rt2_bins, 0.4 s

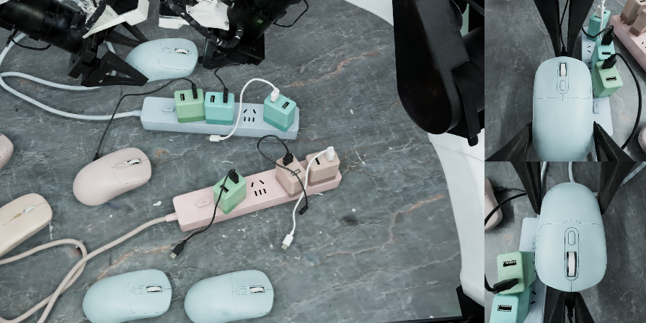R 421 -14 85, 7 52 -85, 100 -8 3, 8. L 431 88 78, -8 -80 -60, -99 11 0, 64. Camera -119 -12 724, 50 -4 -87, -9 -100 0

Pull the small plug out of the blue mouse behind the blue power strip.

0 126 118 129 128 128 128 255 129 140 126 127 128 127 190
